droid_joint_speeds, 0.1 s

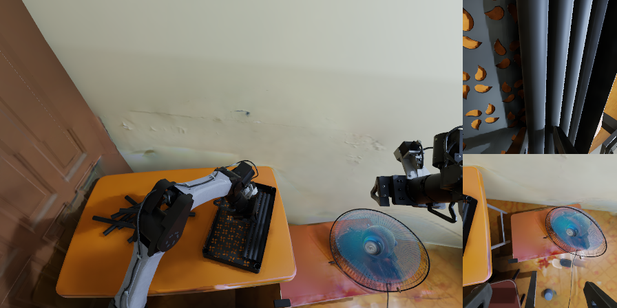R joints -12 77 100 -83 -5 -11, 283 -353 310, 49 -1 -87, 0 -100 1, 92. L joints -34 127 96 -46 28 -25, 339 -16 26, -12 -48 -87, -19 -85 49, 25. Camera -85 34 819, 68 4 -73, 6 -100 0

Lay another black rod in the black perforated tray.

[0.00, 0.00, 0.00, 0.00, 0.00, 0.00, 0.00, 0.00, -0.01, -0.03, 0.02, 0.00, -0.03, 0.67]
